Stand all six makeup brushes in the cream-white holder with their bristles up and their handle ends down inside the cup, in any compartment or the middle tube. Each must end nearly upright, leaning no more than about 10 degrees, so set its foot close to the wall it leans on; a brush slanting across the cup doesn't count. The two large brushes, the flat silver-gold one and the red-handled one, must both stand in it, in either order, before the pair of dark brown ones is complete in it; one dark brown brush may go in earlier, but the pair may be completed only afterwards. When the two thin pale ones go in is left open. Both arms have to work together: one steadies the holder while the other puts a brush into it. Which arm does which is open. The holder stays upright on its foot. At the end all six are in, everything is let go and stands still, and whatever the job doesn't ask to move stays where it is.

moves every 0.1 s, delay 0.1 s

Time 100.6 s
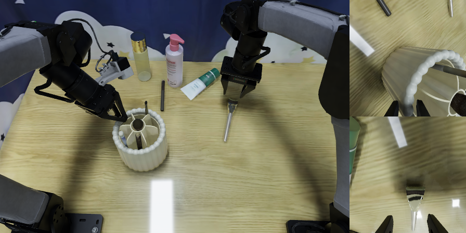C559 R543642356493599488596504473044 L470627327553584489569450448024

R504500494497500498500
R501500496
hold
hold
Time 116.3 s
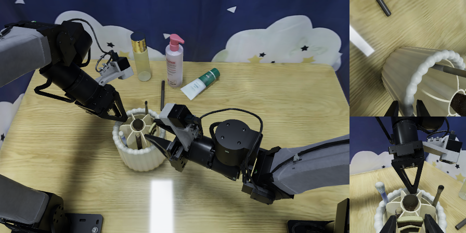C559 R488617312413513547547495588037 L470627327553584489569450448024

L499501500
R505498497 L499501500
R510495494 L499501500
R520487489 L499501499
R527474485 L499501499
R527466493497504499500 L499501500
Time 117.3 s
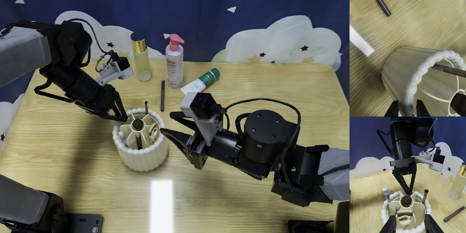C559 R497604310414516549549497587037 L470627327553584489569450448024

R507515545478515477500 L499501499
R507523532481511480500 L499501499
R508532528482510481500 L499501500
R508533527482510482500 L499501500
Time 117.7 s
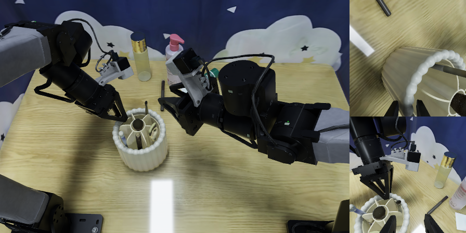C559 R497604325426537556560500580037 L470627327553584489569450448024

R504524527485509485500 L499501499
R504522529486510487500 L499501499
R504525527486510487500 L499501500
R503526526486510487500 L499502500
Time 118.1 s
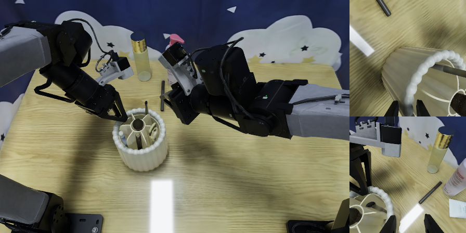C559 R497613334436554555566501575037 L470627327553584489569450448024

R503530527486511487500 L499501499
R504531526486511487500 L499501499
R504531527486512487500 L499501500
R505530525487512487500 L499501500
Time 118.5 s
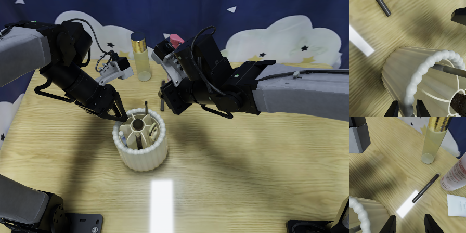C559 R495625345448569550571502570036 L470627327553584489569450448024

R507526520489512488500 L499501500
R508522515490511489500 L499501500
R509518512492510490500 L499501499
R508513510493509491500 L499501500
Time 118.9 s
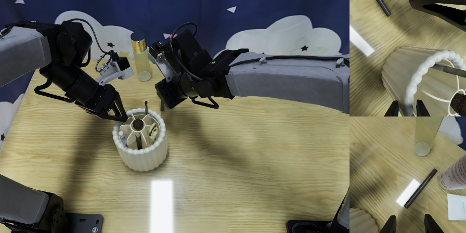C559 R493633351458578547576502565036 L470627327553584489569450448024

R509511507495508493500 L499502500
R508509505497506494500 L499501500
R508508504498506495500 L499501499
R506508505498505496500 L499501499
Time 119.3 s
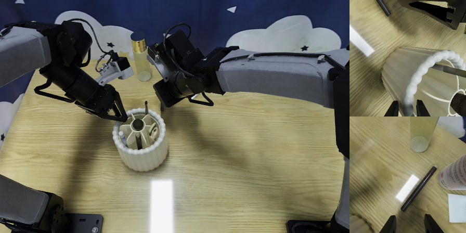C559 R494636352461580545577502564037 L470627327553584489569450448024

R506507506499505497500 L499501500
R504506507499505497500 L499501500
R504503506500505498500 L499502500
R503501506500505498500 L499501499
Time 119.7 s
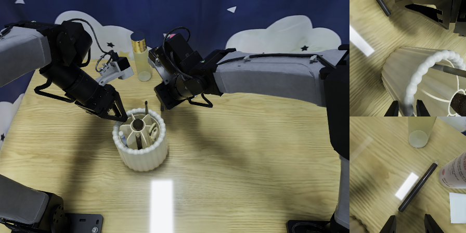C559 R494640352463582544577501563036 L470627327553584489569450448024

R502498506501505499500 L499501500
R502496506501505499500 L499501500
R502496506501505499500 L499501500
R503497506501505499500 L499502499
R503497506501505499500 L499501500
R502496505501504499500 L499501500
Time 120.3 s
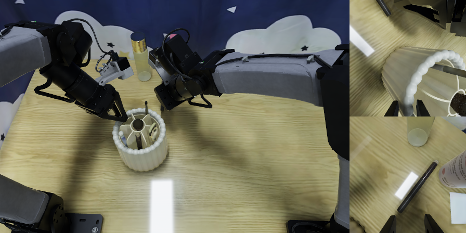C559 R494640353464582545578501562036 L470627327553584489569450448024

R502497503500503499500 L499502499
R502499501 L499502499
R503502498 L499501500
R503504497 L499501499
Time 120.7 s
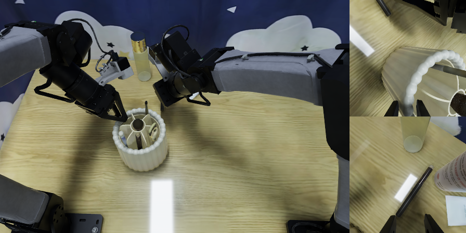C559 R494639355465581547580500560036 L470627327553584489569450448024

R503504497 L499501499
R501502498 L499502499
L499502500
L499501500
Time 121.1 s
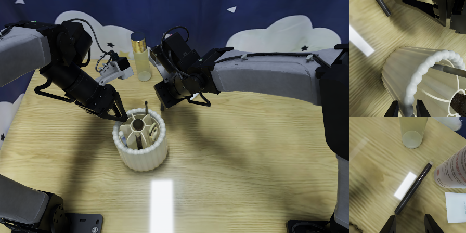C559 R495640354466582546580500560036 L470627327553584489569450448024

L499501500
L499501500
R493505508503499503500 L499501500
R486511516505500505500 L499501499
R485519518505500505500 L499501500
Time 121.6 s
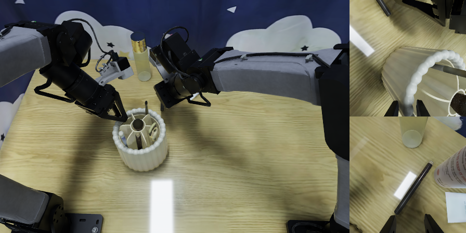C559 R495641354466582546580500560036 L470627327553584489569450448024

R486520517504499504500 L499501500
R489514515504499504500 L499501499
R490507513504499504500 L499501500
R490503511504499504500 L499501500
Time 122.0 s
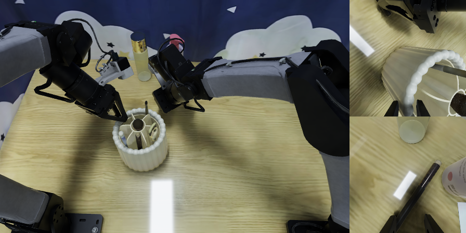C559 R493650357467583546581500559036 L470627327553584489569450448024

R490502510504499504500 L499501499
R492502508503499503500 L499501499
R494502506502499502500 L499502499
R497503503 L499502499
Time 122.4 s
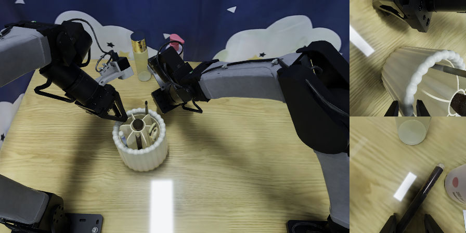C559 R492653358467582546581500559036 L470627327553584489569450448024

R498505502501499501500 L499501500
R500506501500498500500 L499501499
R500506501 L499502499
R500506500 L498501499
R500506500 L499501500
R500506500 L499501500
R500506500 L499501499
R500506500 L499501500
R500505500 L499502499
R501505499 L499501500
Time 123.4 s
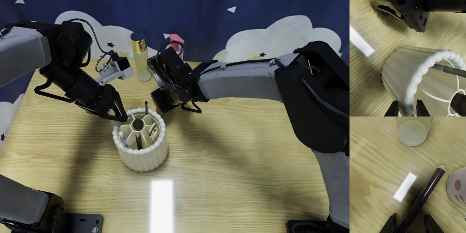C559 R491653359466582547581500559036 L470627327553584489569450448024

R501504499 L499501499
R501504498 L499501500
R501504497 L499501500
R501503497 L499501499
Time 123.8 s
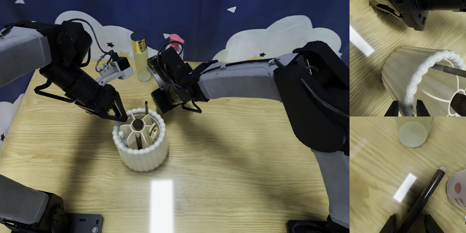C559 R491653359466581547580500560036 L470627327553584489569450448024

R502503497 L499502499
R502503497 L499501499
R502503497 L499501500
R502503497 L499501500
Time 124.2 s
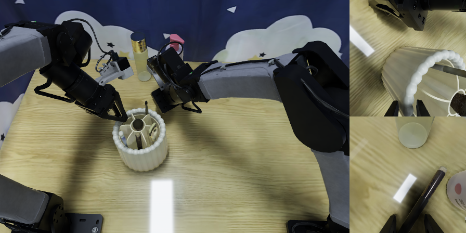C559 R491653360465581547580500560036 L470627327553584489569450448024

R502503497499500499495 L499501499
R502503497499500499495 L498501500
R502503497499501499492 L499501499
R503503498499501498492 L499502499
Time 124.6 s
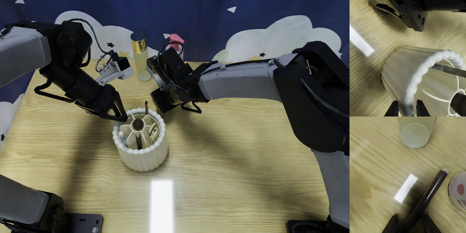C559 R491653359464581546580501561030 L470627327553584489569450448024

R504503498499501498492 L499501499
R505503499499501498492 L499501499
R505503499499501498492 L498502499
R505503499499501498492 L499501500
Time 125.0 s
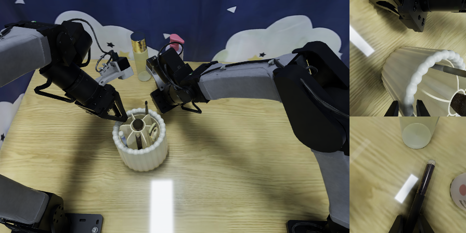C559 R490653359463581546579501561018 L470627327553584489569450448024

R504502499499501498492 L499502499
R504502499500501498493 L499501499
R504502499500501498495 L499501499
R504502500500502498495 L498502500
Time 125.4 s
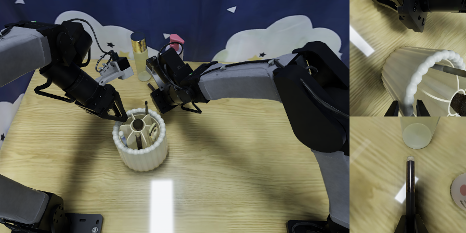C559 R490653359463581546579501561011 L470627327553584489569450448024

R504502500500501498495 L499501500
R504502500500501498495 L499501499
R506491497500501498506 L499502499
R508480493 L499501500
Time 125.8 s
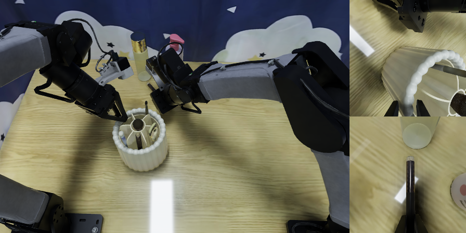C559 R490653359464581547579501561011 L470627327553584489569450448024

R515475481500500498500 L499501500
R517469470501497499500 L499501499
R520467467503494502500 L499502499
R516465470504492505500 L499501499
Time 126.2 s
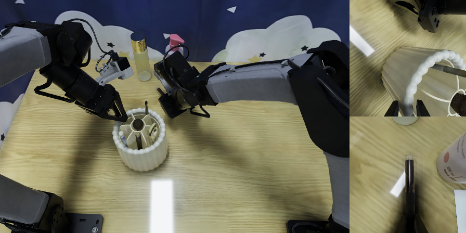C559 R502653351473586544581495559011 L470627327553584489569450448024

R507463477506490508500 L499501499
R504462482507489510500 L498502500
R504461485508488512500 L499502500
R506460485508487514500 L499501499
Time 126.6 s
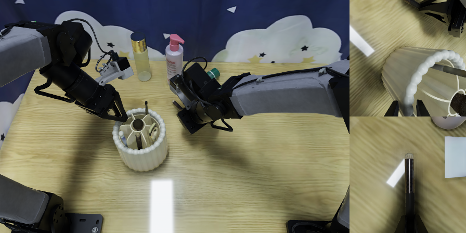C559 R513653340476588540577492563011 L470627327553584489569450448024

R493460496508489516500 L499501499
R492460499508488517500 L499501499
R493461498508487518500 L499501499
R502463491508486517500 L499502499
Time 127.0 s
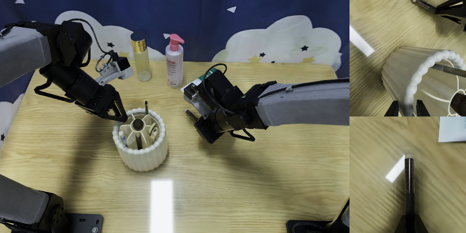C559 R524653332475590536573493568011 L470627327553584489569450448024

R491461499509488518500 L498502500
R489463500509487518500 L498501499
R493467498509486517500 L499501499
R498469496508486517500 L499502499
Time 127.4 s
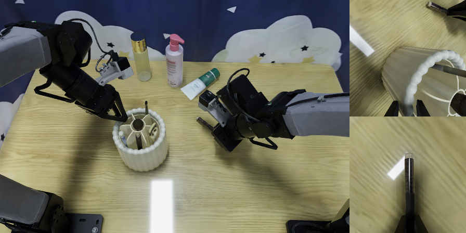C559 R532652327472590534569495572011 L470627327553584489569450448024

R496470498508486517500 L499501500
R490471501509486517500 L499501499
R489474501508487515500 L499501499
R482478506509488515500 L499502499
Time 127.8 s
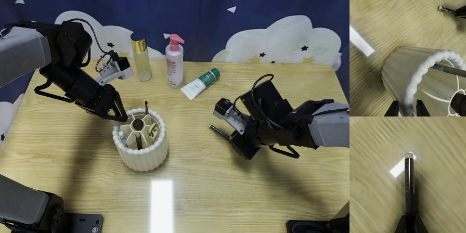C559 R540653321468590530565498576011 L470627327553584489569450448024

R476480511510490515500 L499501499
R473481513509492515500 L499501499
R473483513509493514500 L499502499
R474486512508493513500 L498502499
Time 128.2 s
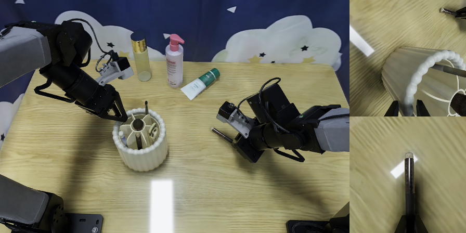C559 R541654320465589530562498578011 L470627327553584489569450448024

R476489511507494513500 L498501500
R500500500500500500500 L499502499
R500500500500500500500 L499502499
L498501500
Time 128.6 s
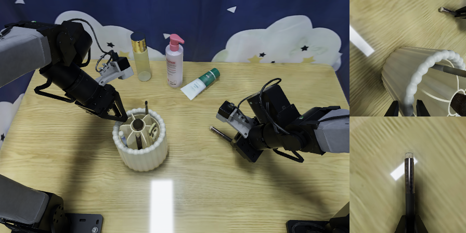C559 R541654321464588531562498578011 L470627327553584489569450448024

L498501499
L499501499
R500500500 L499501499
L499502499
L499502499
L498501500
L499501499
L499501499
L499501499
L498502499
L499502499
L499501500
L499502499
L499501500
L498502500
L499502499
L499502499
L498501499
R500500500500500500518 L498502499
R500499500500500500518 L499502499
R501491497500499500512 L499502499
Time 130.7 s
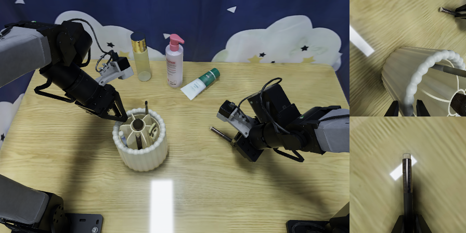C559 R542654322465588533564497577027 L470627327553584489569450448024

R500484492 L499501499
R496479495494498496500 L498501499
R490474502491498492500 L499501499
R480469514489498489500 L499502499
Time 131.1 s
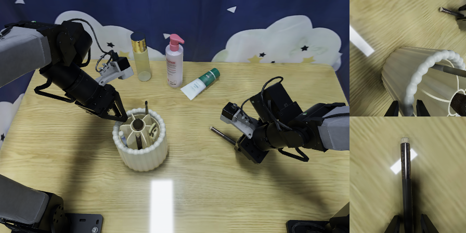C559 R545653319471592525564499577028 L470627327553584489569450448024

R472468521490498488500 L499501499
R469470521489498487500 L498501500
R470472518488498487500 L499501499
R478478511492500492500 L499501499
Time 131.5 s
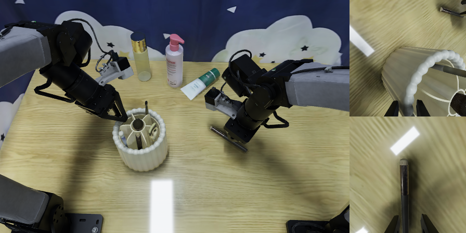C559 R538647326490599506560501580028 L470627327553584489569450448024

R480481508492501493500 L498502499
R481483506493501493500 L498502500
R475483511494501494500 L499501499
R477485509498501497500 L499502499
